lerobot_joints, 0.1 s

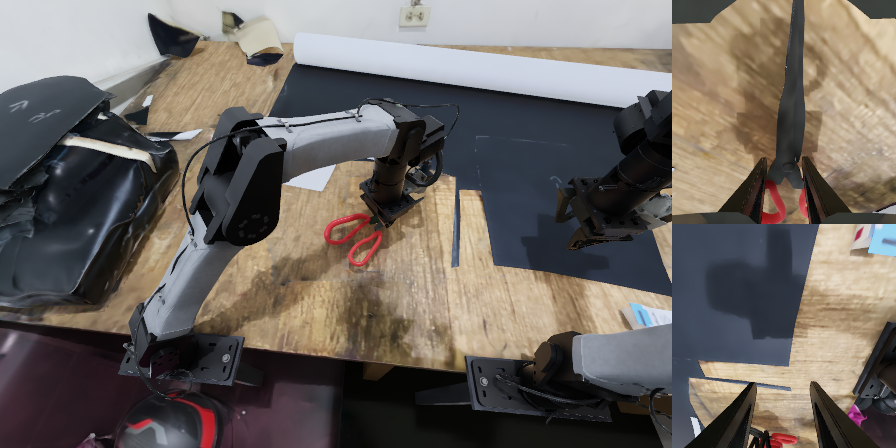R joints -16 86 67 -72 0 73, 240 -378 124, -1 0 -100, -100 -2 1, 55. L joints -50 137 121 -72 0 3, 303 -56 49, 1 -3 -100, -80 -61 1, 38. Camera -54 4 553, 55 7 -83, 8 -100 -3
{"right_j1.pos": -16.2, "right_j2.pos": 85.5, "right_j3.pos": 67.3, "right_j4.pos": -72.2, "right_j5.pos": 0.0, "right_j6.pos": 72.8, "right_grip.pos": 60, "left_j1.pos": -50.1, "left_j2.pos": 137.5, "left_j3.pos": 121.2, "left_j4.pos": -71.9, "left_j5.pos": 0.4, "left_j6.pos": 2.5, "left_grip.pos": 41}

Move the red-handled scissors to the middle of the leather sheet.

{"right_j1.pos": -16.2, "right_j2.pos": 85.5, "right_j3.pos": 67.3, "right_j4.pos": -72.2, "right_j5.pos": 0.0, "right_j6.pos": 72.8, "right_grip.pos": 61, "left_j1.pos": -50.8, "left_j2.pos": 140.4, "left_j3.pos": 119.4, "left_j4.pos": -70.1, "left_j5.pos": 0.3, "left_j6.pos": 2.8, "left_grip.pos": 0}
